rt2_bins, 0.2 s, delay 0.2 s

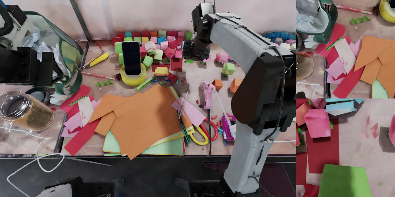R 526 -180 103, 40 -4 -92, -15 -99 -2, 31. L 274 273 303, 44 0 -90, -1 -100 -1, 92. Camera 67 18 571, 47 -1 -88, 0 -100 1

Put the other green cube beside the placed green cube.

0 121 91 116 126 135 128 179 128 128 128 128 128 128 0
